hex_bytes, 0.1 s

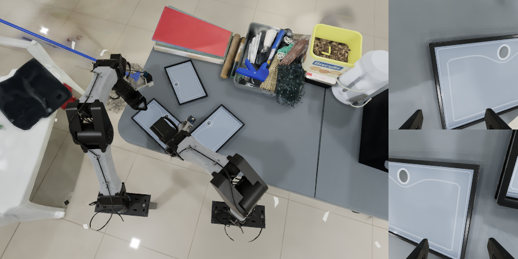R -77 857 277, -12 91 40, 76 35 -55, 65. L -225 844 430, 34 94 -7, 63 -28 -72, 66. Camera 902, 1 94 35, 100 -1 0

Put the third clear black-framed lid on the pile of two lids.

7F581081C8008008004D27F18008257F67F37F04C3
